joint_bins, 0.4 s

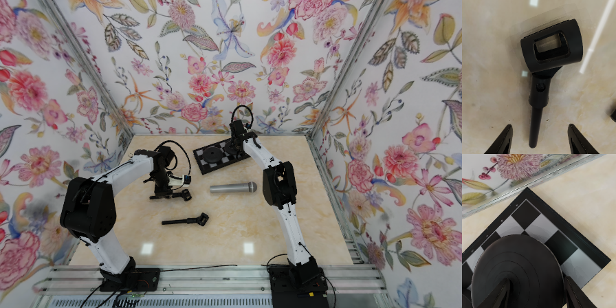R joints 22 143 130 -42 14 40, 590 -114 82, 60 -2 -80, -32 -92 -22, 51. L joints -14 107 78 -62 0 66, 329 227 61, -2 0 -100, -99 -17 1, 58. Camera -56 -59 796, 64 0 -77, 0 -100 0

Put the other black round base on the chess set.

128 134 134 123 130 130 97 128 128 128 128 128 128 158
